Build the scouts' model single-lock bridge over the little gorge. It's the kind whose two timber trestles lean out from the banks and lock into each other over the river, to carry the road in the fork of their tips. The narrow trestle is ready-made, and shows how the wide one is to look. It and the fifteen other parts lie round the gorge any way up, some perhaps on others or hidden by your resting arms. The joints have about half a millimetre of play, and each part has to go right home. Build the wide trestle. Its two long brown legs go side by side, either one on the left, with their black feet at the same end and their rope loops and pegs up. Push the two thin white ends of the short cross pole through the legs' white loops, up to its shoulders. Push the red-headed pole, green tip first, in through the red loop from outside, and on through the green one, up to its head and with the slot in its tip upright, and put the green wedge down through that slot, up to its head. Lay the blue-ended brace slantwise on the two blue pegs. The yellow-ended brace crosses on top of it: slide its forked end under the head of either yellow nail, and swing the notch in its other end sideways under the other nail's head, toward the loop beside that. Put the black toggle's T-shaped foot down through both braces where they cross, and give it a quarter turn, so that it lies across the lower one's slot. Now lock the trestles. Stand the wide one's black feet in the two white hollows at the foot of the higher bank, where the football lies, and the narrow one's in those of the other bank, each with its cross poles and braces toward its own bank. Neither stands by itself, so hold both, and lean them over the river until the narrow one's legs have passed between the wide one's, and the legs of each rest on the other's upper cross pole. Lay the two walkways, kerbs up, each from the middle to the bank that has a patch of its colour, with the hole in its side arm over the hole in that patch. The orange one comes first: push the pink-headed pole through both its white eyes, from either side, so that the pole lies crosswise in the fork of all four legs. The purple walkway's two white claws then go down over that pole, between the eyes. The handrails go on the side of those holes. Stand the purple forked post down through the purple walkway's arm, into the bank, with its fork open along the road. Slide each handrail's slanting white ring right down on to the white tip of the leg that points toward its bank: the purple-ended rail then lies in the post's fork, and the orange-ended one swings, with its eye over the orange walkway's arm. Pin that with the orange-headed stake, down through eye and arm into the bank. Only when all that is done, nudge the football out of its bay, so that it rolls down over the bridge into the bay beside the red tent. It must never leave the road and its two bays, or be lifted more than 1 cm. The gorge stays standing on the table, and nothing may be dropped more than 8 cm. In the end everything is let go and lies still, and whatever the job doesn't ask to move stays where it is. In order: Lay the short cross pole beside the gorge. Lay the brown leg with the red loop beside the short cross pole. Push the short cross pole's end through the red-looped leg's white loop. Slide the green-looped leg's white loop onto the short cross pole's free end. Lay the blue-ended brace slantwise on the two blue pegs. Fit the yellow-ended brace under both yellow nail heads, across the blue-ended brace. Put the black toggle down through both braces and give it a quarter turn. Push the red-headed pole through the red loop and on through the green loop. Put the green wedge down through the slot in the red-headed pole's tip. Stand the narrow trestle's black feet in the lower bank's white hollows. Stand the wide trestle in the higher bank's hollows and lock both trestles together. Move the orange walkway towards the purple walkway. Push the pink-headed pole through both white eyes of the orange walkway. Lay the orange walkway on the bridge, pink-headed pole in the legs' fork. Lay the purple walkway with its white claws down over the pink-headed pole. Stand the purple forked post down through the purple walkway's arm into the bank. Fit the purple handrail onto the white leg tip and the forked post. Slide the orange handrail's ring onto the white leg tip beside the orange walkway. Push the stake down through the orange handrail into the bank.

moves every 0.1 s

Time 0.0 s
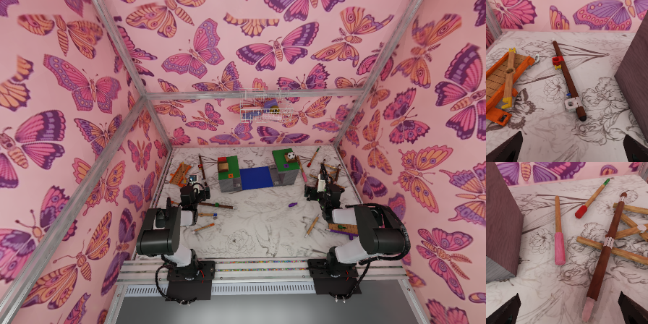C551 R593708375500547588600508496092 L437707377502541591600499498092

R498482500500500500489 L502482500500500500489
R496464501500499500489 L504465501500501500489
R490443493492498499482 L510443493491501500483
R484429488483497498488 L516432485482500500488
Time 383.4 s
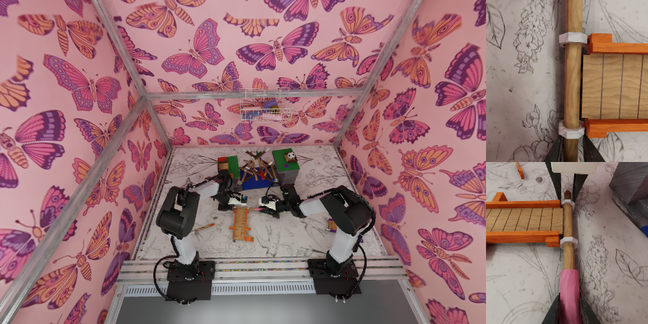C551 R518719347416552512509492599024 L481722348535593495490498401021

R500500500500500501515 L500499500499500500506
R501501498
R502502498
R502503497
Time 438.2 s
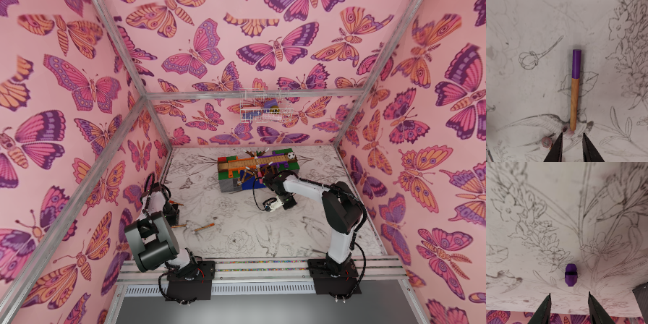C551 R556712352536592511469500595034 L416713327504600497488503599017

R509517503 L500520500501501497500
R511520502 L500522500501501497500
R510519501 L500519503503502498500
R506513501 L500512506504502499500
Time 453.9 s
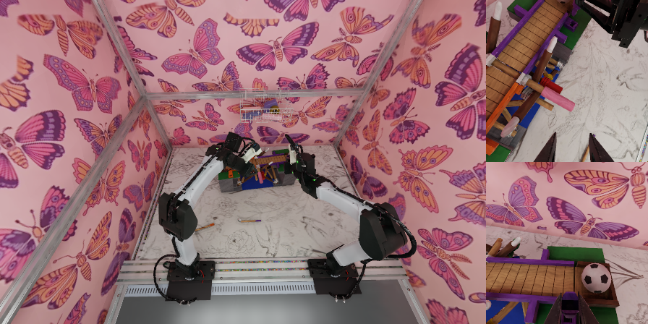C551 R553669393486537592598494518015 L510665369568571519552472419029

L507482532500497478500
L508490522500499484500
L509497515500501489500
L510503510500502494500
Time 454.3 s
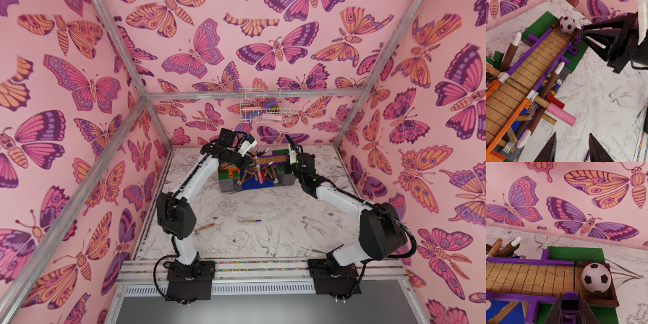C551 R553669393486537592598494518015 L510659374576562521550465421029

L509506508500502496500
L507508509500501497500
L507508509500501497500
L506508507
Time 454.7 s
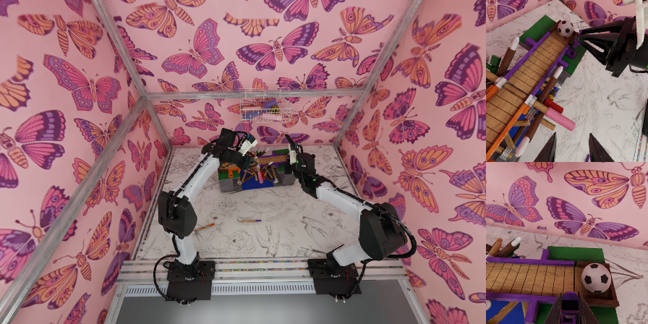C551 R553669393486537592598494518015 L512660375578560521549464420029

L503506504
L501503501
hold
hold
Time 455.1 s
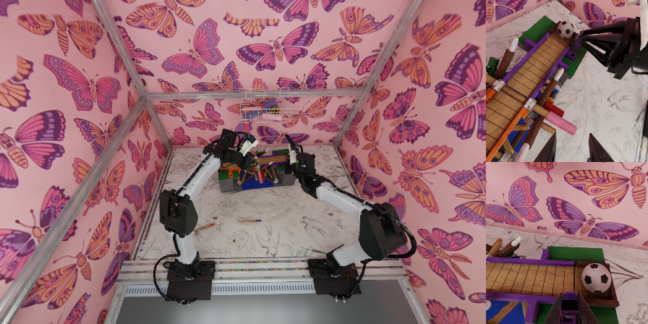C551 R553669393486537592598494518015 L512661376578559520548463420029

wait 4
R496499499
R493498499499501500490
R493498499
R496502499
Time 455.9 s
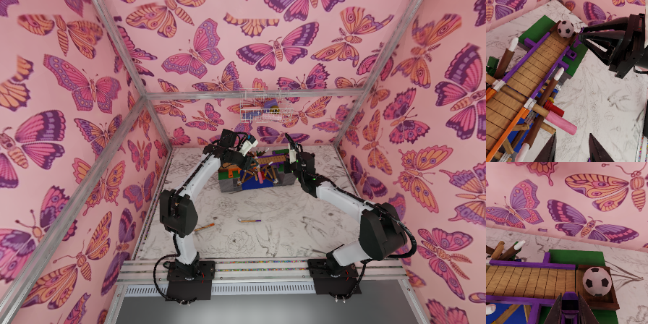C551 R552667394486536592598494518015 L512661376578559520548463420029

R499509498497503499490
R500513498495504499490
R500514498495505499490
R501515498494505499490
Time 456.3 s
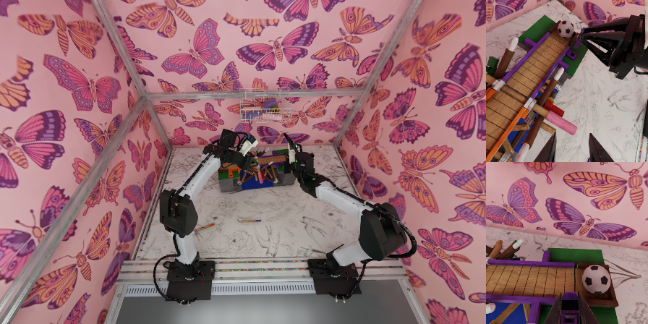C551 R553668393488537592599493516014 L512661376578559520548463420029

R502517499494506499490
R502516499494505499490
R500515500495504499490
R499515500496502499490
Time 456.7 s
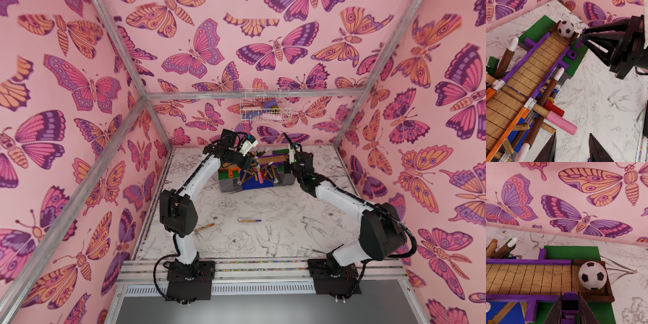C551 R554668393491539592599493513014 L512661376578559520548463420029

R498515500496502499490
R498515500496501500490
R498515500496502500490
R498513500497501500490
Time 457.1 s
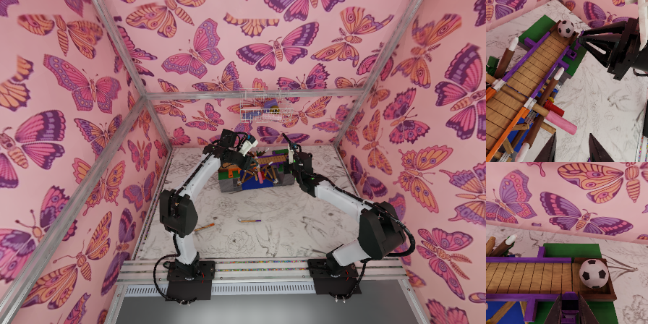C551 R553670393492541591599493512014 L512661376578559520548463420029

R499508500
R500503500
hold
hold
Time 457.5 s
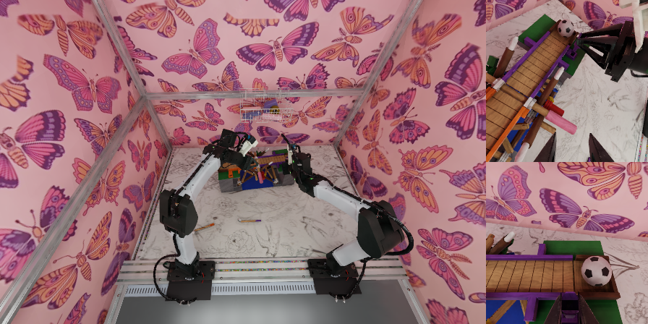C551 R553671393492542591599493512014 L512661376578559520548463420029

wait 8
R500506499
R500509498499500499490
R500512497
R503511499
R505509501500501500490
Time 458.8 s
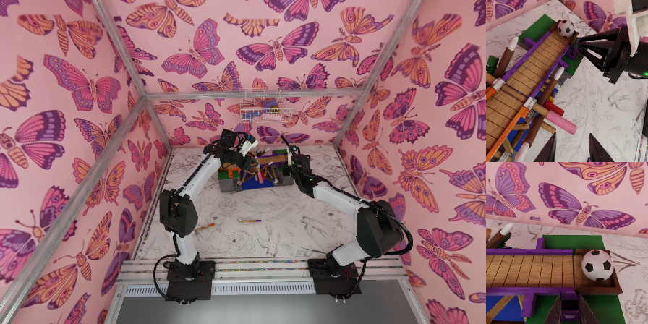C551 R553674392493543590599493512014 L512661376578559520548463420029

R504506502
R501507501
R501506501
R500504501501500500490
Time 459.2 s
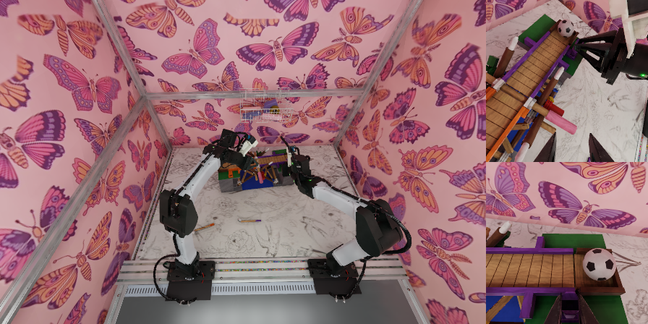C551 R553675393493543590599493512014 L512661376578559520548463420029

R500503501
R500502500
R501503500
R501502500
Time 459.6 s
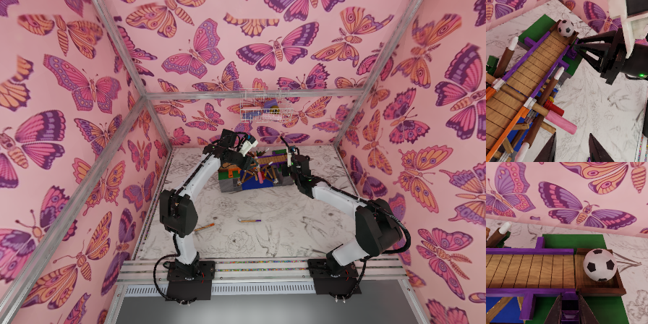C551 R553676393492543590599493512014 L512661376578559520548463420029

R501502500
hold
hold
hold
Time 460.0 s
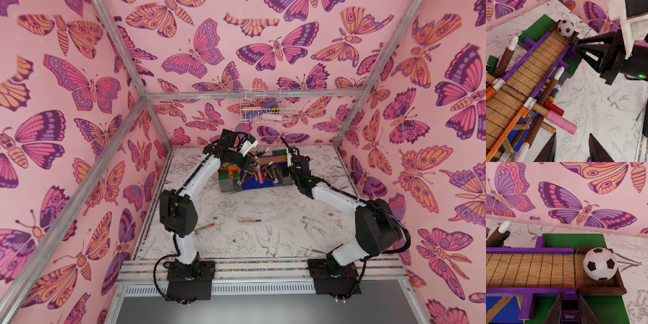C551 R553676393492542590599493512014 L512661376578559520548463420029

hold
hold
R501503500
R503506500
R502507500
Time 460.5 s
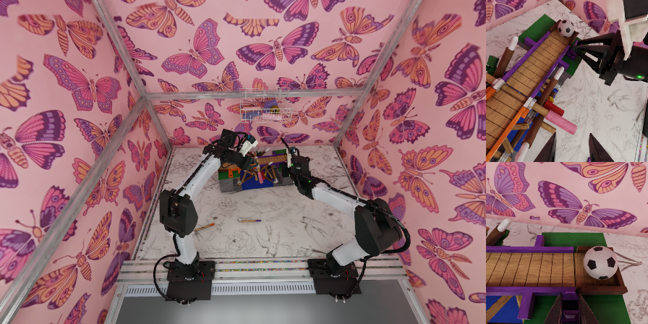C551 R553677393492542590599493511014 L512661376578559520548463420029

R502506500
R502506500
R502507500
R501507500
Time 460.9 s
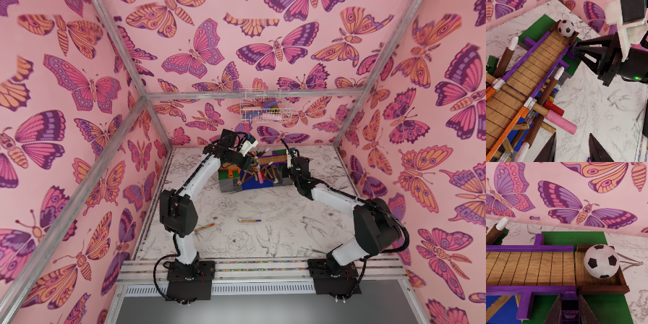C551 R553678393492541591599493511015 L512661376578559520548463420029

R501507500
R501505500
R501503500
R501503500
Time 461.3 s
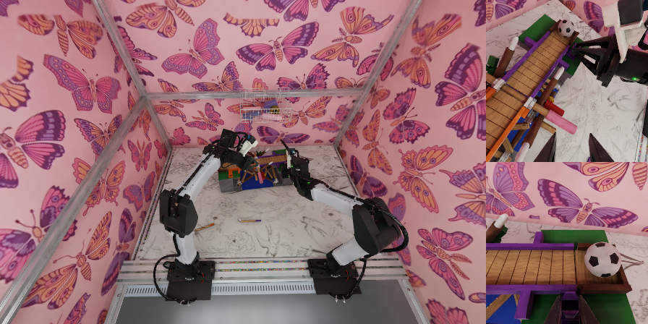C551 R553679393492542591599493511015 L512661376578559520548463420029

R501503500
R501502500
R501502500
R501502499
R501502499
R501502500
R501502499
hold
R501502499
hold
R501502499500500500514
R501502499500500500508
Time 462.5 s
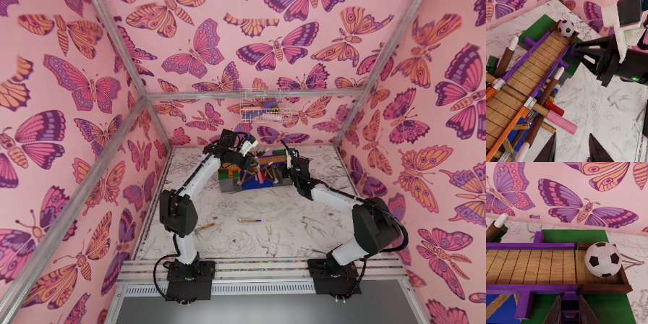C551 R554680393492542590599493512020 L512661376578559520548463420029

R500502499500500500507
R498497501
R497494501
R496495501
R497495501
R495490496
R494485491502499501500
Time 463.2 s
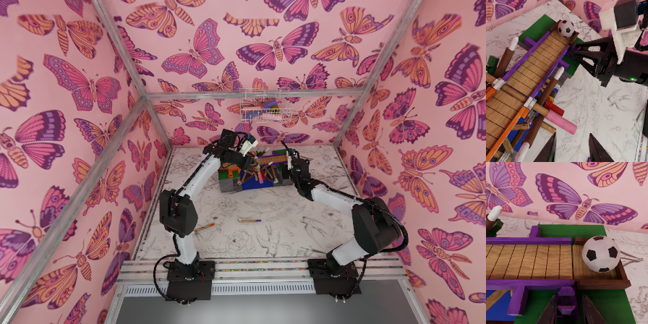C551 R554681392493543590599492512023 L512661376578559520548463420029

R496484487
R499483485
R503484485
R503490487
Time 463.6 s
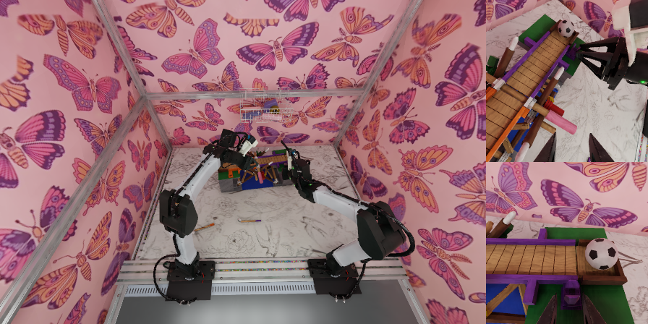C551 R553677389491541591599493513023 L512661376578559520548463420029

R503494487
R503496487
R504495486499501500500
R504494488
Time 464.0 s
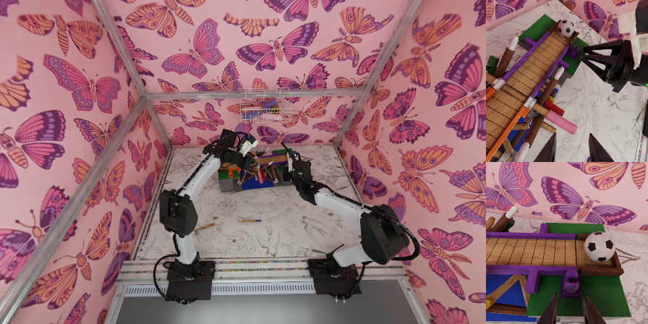C551 R553677387492542590599492513023 L512661376578559520548463420029

R503494491
R503496493
R502497494
R502496494
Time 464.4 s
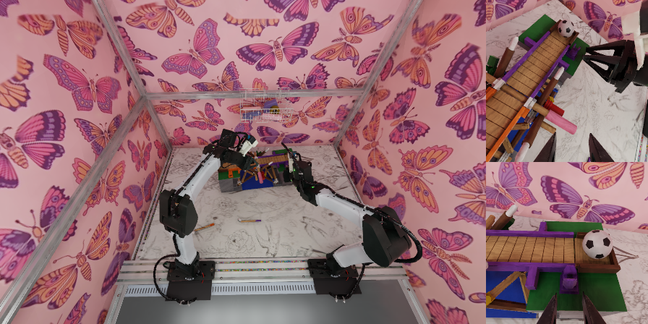C551 R554677385492543590599491513023 L512661376578559520548463420029

R501495496
R501496498
hold
hold
